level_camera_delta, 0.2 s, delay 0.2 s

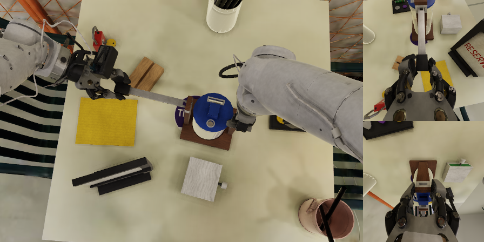R 144 757 189, 0 100 0, -24 0 -97, 39. L -148 768 262, 80 56 -20, -25 1 -97, 28. Camera 915, 0 97 23, 100 0 0

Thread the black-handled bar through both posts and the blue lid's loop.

R502501500500500499461 L535500492500500500472
